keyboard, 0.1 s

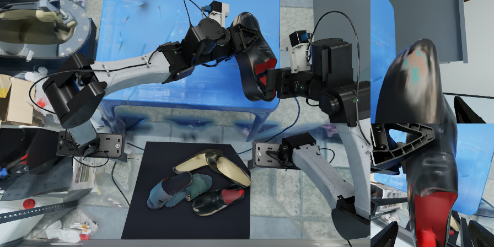R 224 726 265, -41 79 45, 91 34 23, 92. L 173 751 383, 86 32 40, 39 -92 -9, 60. Camera 1455, 0 98 20, 100 0 0

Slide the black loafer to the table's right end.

L> x39
